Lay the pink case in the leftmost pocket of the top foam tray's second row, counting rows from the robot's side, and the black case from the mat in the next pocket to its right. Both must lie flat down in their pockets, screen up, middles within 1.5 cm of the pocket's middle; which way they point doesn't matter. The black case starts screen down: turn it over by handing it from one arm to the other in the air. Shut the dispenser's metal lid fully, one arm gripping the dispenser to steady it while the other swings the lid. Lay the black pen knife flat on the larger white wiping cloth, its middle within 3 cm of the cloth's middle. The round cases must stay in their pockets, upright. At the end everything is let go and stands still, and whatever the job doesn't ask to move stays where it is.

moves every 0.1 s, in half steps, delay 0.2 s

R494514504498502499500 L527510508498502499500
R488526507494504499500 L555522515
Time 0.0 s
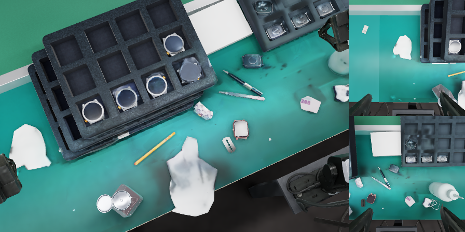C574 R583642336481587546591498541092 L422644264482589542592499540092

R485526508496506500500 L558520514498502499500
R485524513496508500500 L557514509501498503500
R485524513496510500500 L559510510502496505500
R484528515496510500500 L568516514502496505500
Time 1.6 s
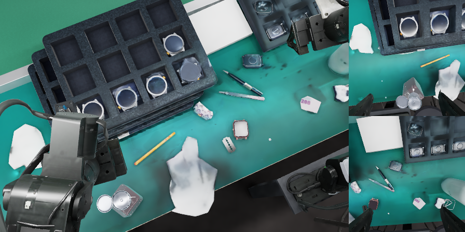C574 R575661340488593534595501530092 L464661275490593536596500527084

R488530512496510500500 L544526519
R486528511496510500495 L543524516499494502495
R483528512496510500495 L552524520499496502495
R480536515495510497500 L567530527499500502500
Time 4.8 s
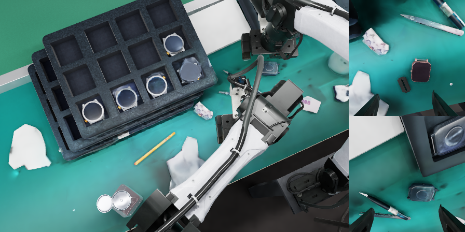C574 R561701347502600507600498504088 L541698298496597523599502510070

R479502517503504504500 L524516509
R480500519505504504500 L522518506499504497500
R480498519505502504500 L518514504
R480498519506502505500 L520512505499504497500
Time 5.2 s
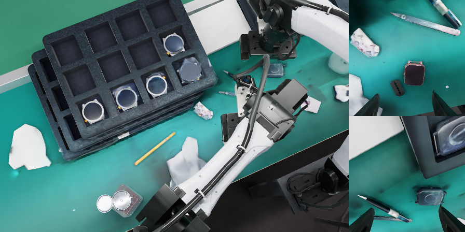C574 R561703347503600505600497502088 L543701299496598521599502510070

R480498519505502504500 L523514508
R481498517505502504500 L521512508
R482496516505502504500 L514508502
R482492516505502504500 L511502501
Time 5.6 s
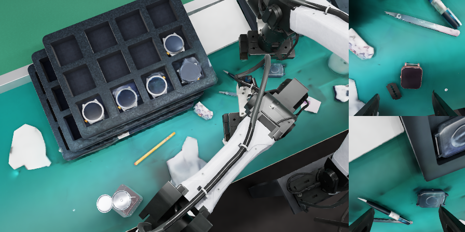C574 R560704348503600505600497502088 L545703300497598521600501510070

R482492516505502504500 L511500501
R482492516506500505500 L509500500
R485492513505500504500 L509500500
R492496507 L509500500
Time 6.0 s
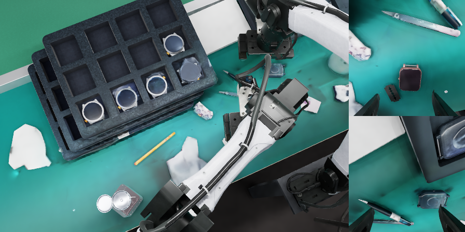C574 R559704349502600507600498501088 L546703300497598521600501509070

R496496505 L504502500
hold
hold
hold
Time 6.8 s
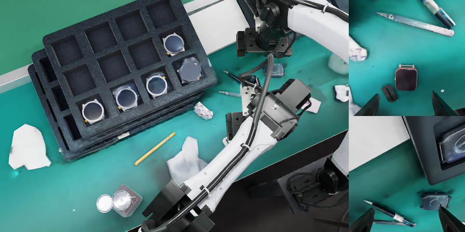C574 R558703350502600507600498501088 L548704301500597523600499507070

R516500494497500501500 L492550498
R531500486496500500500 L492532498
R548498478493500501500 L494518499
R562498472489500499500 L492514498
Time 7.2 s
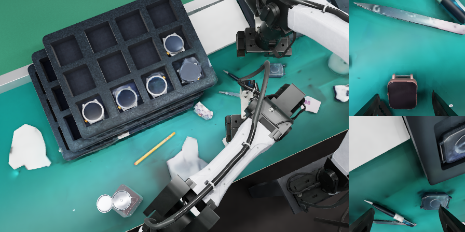C574 R558703350501600507600499501088 L548712300499598521600500505070

R565492471491500500500 L492512498
R558486470493500501500 L492510498
R556488466493498501500 L494508499
R554490466491498500500 L494508499
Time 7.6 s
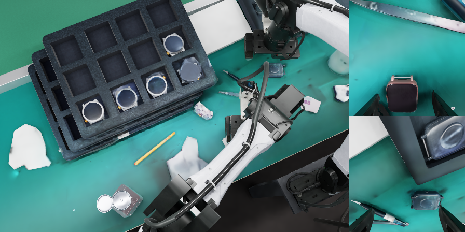C574 R565704348501600503600499499088 L548713300499598520600500504070

R542492471494498499500 L496506500499498502495
R529490476 L497502501499498502495
R521490479 L497500501500498500490
R518488480 L499500502500498500490
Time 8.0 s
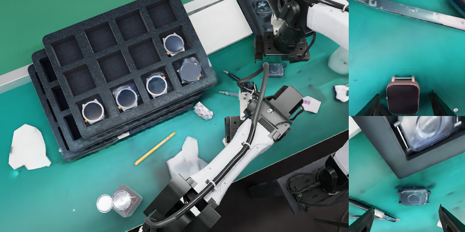C574 R570704346501600500600499500088 L548714300499598520600500504064

R519488483 L497500501500498500490
R519490483 L497500501500498500490
R515490487 L497500501502500501490
R509496491 L499500502502500501490
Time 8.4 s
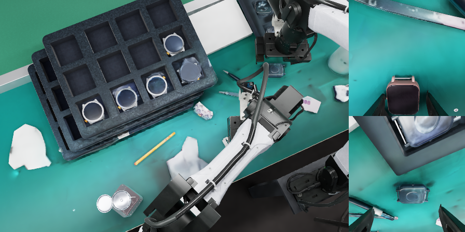C574 R571703345501600500600499500088 L548714300499598520600500504050

R504500495 L497500501500498500490
L497500501500498500490
L497500501500500500490
L497500501500500500495
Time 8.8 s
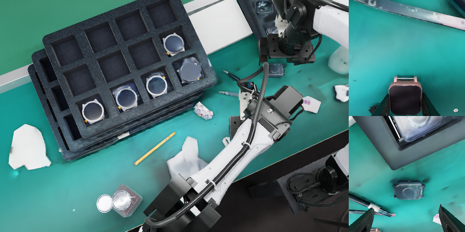C574 R572703344501600500600499500088 L548714300499598520600500504040

L497500501500500500495
L493470501502498501495
L491440500504496502505
L493428506506496501500
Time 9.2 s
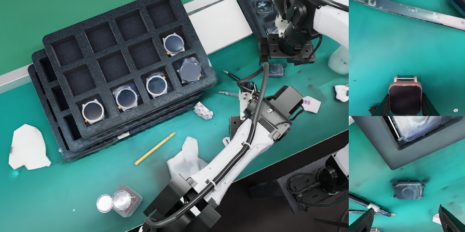C574 R572703344501600499600499500088 L548714300499598520600500504040

L483410517515494496500
L470400521520492494500
L450388516521488497500
L460390523523490493500
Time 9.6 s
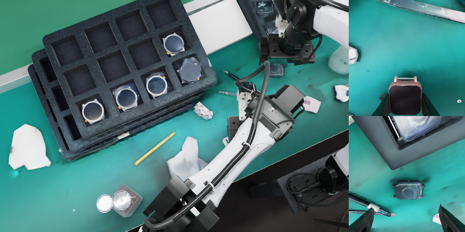C574 R572703344501600499600499500088 L542709297493598518600506506040

L453390524523490493500
L441402518522490495500
L429404515521490497500
L446412517520492496500
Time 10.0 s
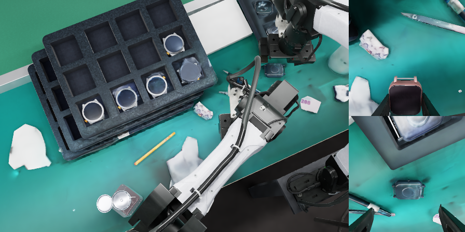C574 R572703344501600499600499500088 L535700299492597523599505511040

L443412517520494496500
L437416517520494496500
L423414514519494498500
L439420518519496498500
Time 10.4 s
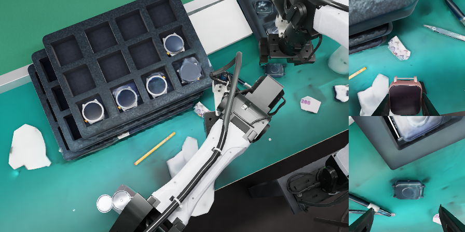C574 R572703344501600499600499500088 L527694299491596526599505515040

L439420518519498498500
L432426517521498499500
L417426516520496500500
L435430516518496500500
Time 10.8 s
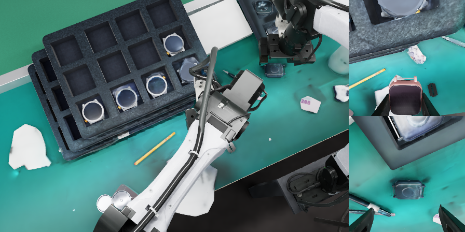C574 R572703344501600499600499500088 L517688301490595530598504519040

L434430518518498500500
L430436518518498500500
L415436520520496500500
L434438518520498500500
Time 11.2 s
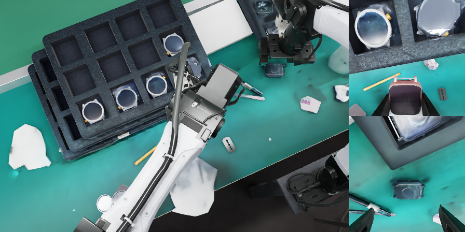C574 R572703344501600499600499500088 L504683303488593534597503524040

L434440518520500500500
L429446520517500501500
L412446523517498501500
L433448520515498501500
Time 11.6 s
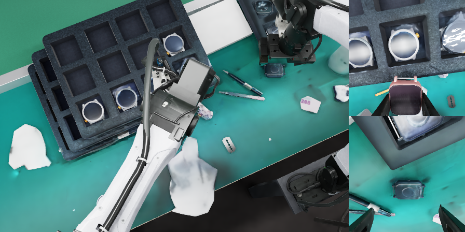C574 R572703344501600499600499500088 L493680306487592538596502528040

L436450519515500501500
L434452522517502501500
L417452525517500501500
L439452518515500501500
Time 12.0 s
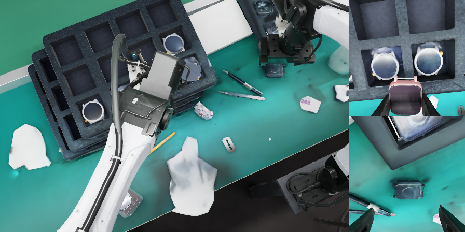C574 R572703344501600499600499500088 L483679310485590541595502531040

L441452517513502500500
L440454520516502499500
L424454526516500499500
L441456517514502498500
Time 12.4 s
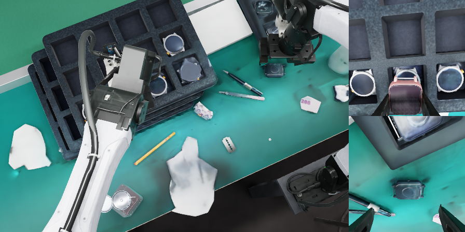C574 R572703344501600499600499500088 L472678314483588543594502534040

L445456518516504499500
L449456520516504499500
L444456520515502501500
L449458518515502501500
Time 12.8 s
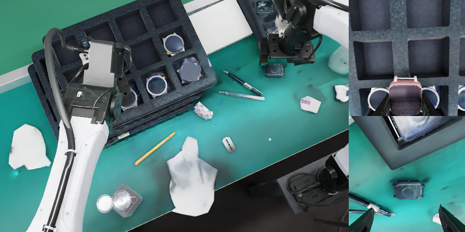C574 R572703344501600499600499500088 L459677318481587546593500538040

L466458517513504500500
L472464513513504500500
L476466513513502500500
L479468512513502500500
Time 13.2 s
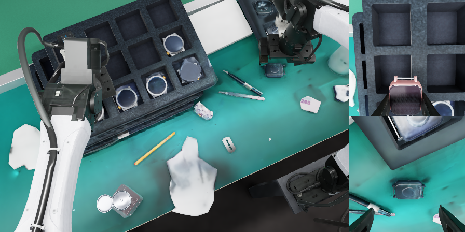C574 R572703344501600499600499500088 L453676320480585548592499539040

L481472507511502501500
L483472508511502501500
L483472508511500501500
L483472508511500501500
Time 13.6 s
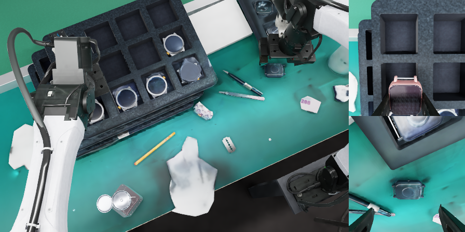C574 R572703344501600499600499500088 L450676321479584551592499540040

L484474506509500500500
L489474504509502500500
L494474504509504500500
L496474503507504499500
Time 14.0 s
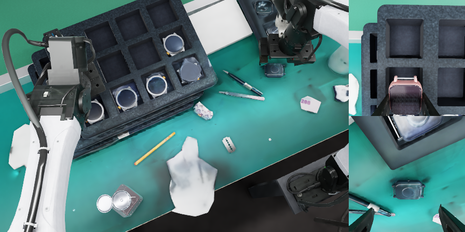C574 R572703344501600499600499500088 L447676322478583552591498542040

L499470502507504499500
L498470504507504499500
L498468504508504502500
L498470504508502502500
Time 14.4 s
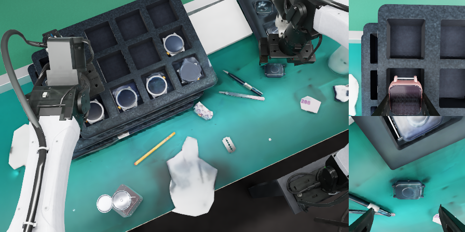C574 R572703344501600499600499500088 L447677322479583552591497541040

L499470502508502502500
L499472502507500499500
L499478502
L500486504
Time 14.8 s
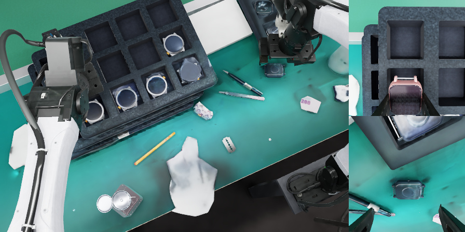C574 R572703344501600499600499500088 L447675322479582553592497540040

L500492504
L500494504
hold
hold
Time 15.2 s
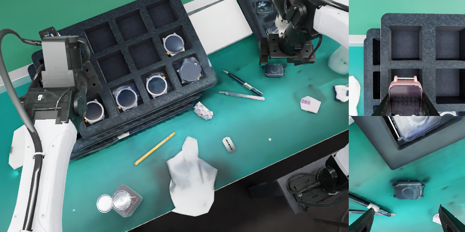C574 R572703344501600499600499500088 L447673322480581555592496540040

hold
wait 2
R503520499 L499520502496500500500
R504542497 L496536503491498500500
R504556495498498499500 L496552503487498500500
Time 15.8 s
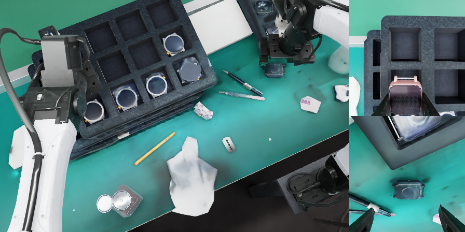C574 R572703343501600499600499500088 L447672323480581555592496540040

R504556495 L496568505482498500500
R504548495 L496576505480498500500
R504538497 L496574503480498500500
R503526499 L497560501485498499500
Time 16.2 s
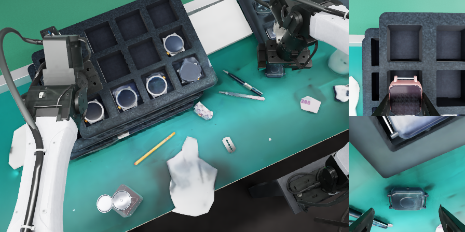C574 R573711343501600499600499500088 L447678323480583551592498540040

R502520501 L498548499488498501500
R502514501 L498540499489498499500
R500512500 L499538497489498499500
R500510500 L499538497491498500500
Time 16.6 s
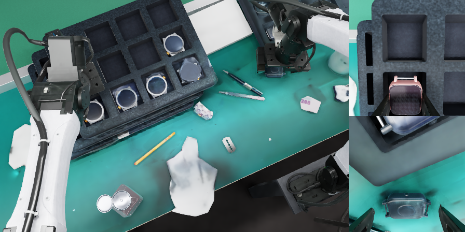C574 R573713342501600499600499500088 L447680323480584550592498540040

R500510500 L499536497491500500500
R500508500 L499536497490500502500
R500506500 L499536497491498500500
R500502500500498500495 L499534497491498500514
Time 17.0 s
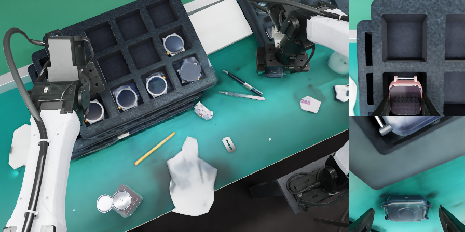C574 R573714342501600498600499501088 L447680323480585549592499540040

R500500500500500500495 L500524496493498501506
R500500500500500500490 L498512495
R500500500500500500490 L502512496
R500500500500500500490 L502508496
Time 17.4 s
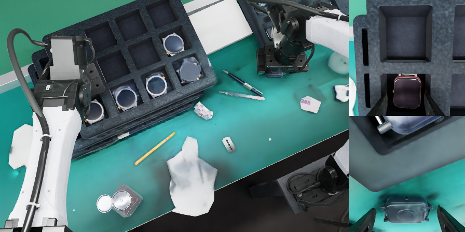C574 R573714342501600498600499501077 L447683323479586546591500541046

R500500500500500500490 L502506496
R500500500502500501490 L502506496
R500500500500500500490 L502506496
R500498500500500500490 L502506496
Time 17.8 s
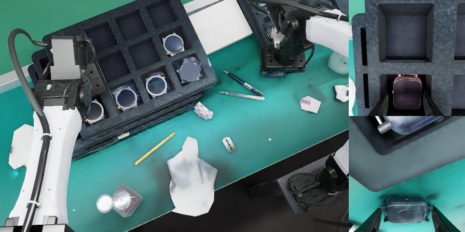C574 R573715342501600499600499501062 L447684323479586546591500541046

R499498502500500500490 L502506496
R499498502500500500495 L502504496
R499498502500500500495 L502506496
R497468501505496504495 L503476495505502498500
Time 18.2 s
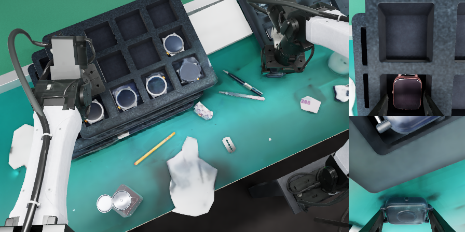C574 R573715342501600499600499501060 L447684323479586546591500541046

R496438500508490511505 L503446493512502497500
R486428498517482521500 L507432490516504490500
R473420505528474531500 L511416485520508481500
R462430491530468534500 L518410486523510471500
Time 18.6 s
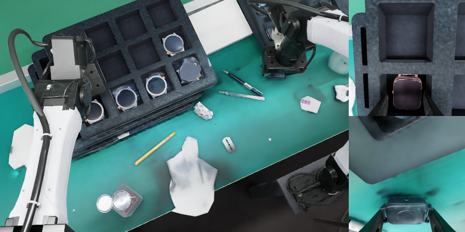C574 R573711341499600498600502504060 L447684323480587546591500541046

R456444477528464535500 L519414483523512465500
R449450467525464536500 L530428479519514460506
R440448463525462536500 L539438474516516457506
R432446461527462537500 L547442471516516457508
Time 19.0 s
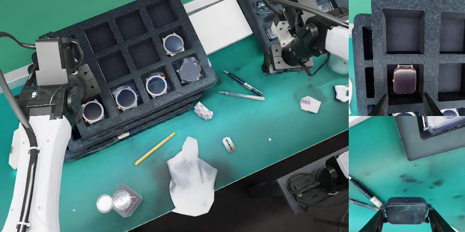C574 R568703339481598511597516520060 L449677320493586551591485538048

R426446456527460537500 L549440470517516455505
R422446450526460539500 L551438467517516455507
R423446448524460538500 L551438467519516456505
R422446446524460538500 L554440466517516455508
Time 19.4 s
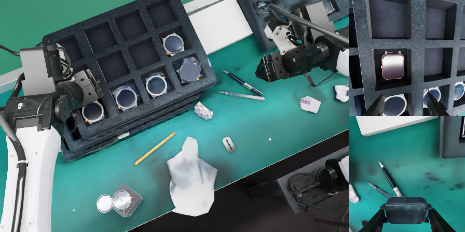C574 R560697334462590520588528539060 L455675316514585551588466532058

R422446446524460538500 L553440467517516455506
R424446445524460538500 L551438471519516456507
R425446443522462537500 L551436471519516456505
R428448442522462537500 L551434471521516455507
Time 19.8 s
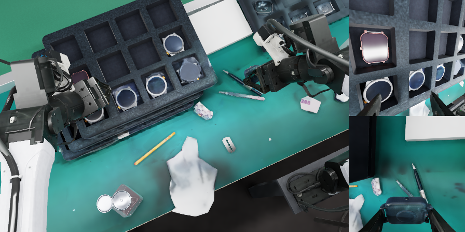C574 R549690328443579523573536558060 L461674310534580550581448528067

R431448441522462537500 L551434471521516455505
R433448440523460535500 L550434468519516454507
R436448439521460534500 L548434468519516454505
R437448437521460534500 L549434466519516454506
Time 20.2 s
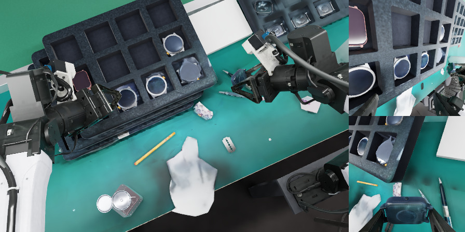C574 R538683321424562521552538576060 L469671305554568550568430522077

R439448436521460534500 L548432463519516454500
R439450436521460534500 L548432463519516454500
R442450435521460534500 L546432462518518453500
R445452434521460534500 L548432459517518455500
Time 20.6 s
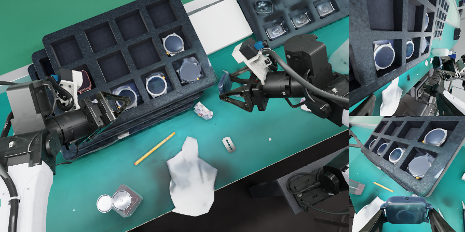C574 R528676315411545513531534589060 L475669300570553548553417516082

R445456434520460532500 L546432458517518455500
R445462434519460531500 L547432456515518454500
R445470434516460527500 L550434455513518453500
R446472432517462526500 L550438455511520452500
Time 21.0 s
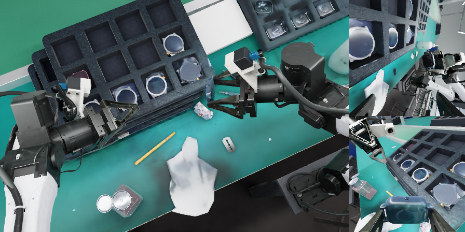C574 R519668310404527504510524596060 L481666297580539546538408511082

R449472434515464525500 L548442454506520454500
R465482448510472516500 L540450457502518463500
R470488455506476511500 L535456459497518468500
R470480460508478515500 L530458465499516473500
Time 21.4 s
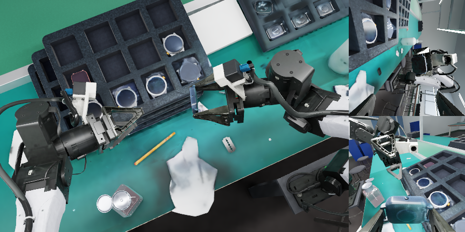C574 R511664303401513489491514599060 L485663294587520545520402503082

R470474460510478516500 L529460467498516477500
R474476466507480512500 L526464468496514480500
R478474472506484511500 L520468472496514485500
R479470475507486512500 L518472475498512486500
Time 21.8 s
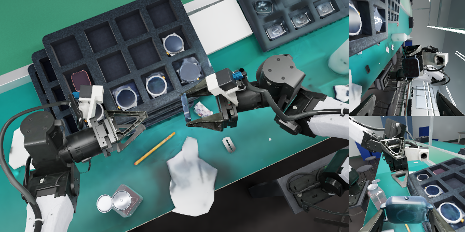C574 R507664298402508481481509598060 L488661292591509541509400502082

R480466477509488513500 L516472479501512487500
R480464477509488513500 L516480479497512488500
R479464479509488513500 L515488483493512488500
R477464478509486513500 L515492483494512489500
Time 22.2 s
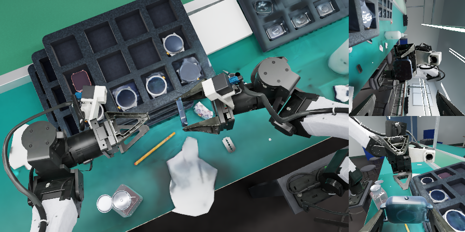C574 R505663297403506477478506597060 L489658291592504540504400499082

R481468480506488510500 L514492484493510492500
R486472482505492509500 L511494485492510494500
R492472485505494509500 L509490486499508497500
R493474488506494507500 L509490486503508499500
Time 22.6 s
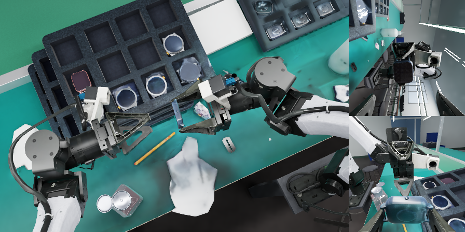C574 R503662296403503474474504597060 L490658291592501538500400502082

R493478488504494506500 L509490486502508501500
R493478488504494506500 L507490490505506503500
R494480490502496505500 L503488493508504502500
R496486494 L502484496512502503500
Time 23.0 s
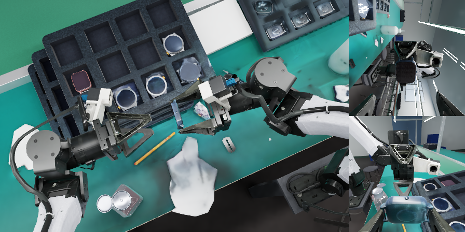C574 R503660295404502473473502596060 L491659290593501536499400506082

R497492496 L502486496508502502500
R498496499 L501488498506500501500
L500488500506500501500
L499492502
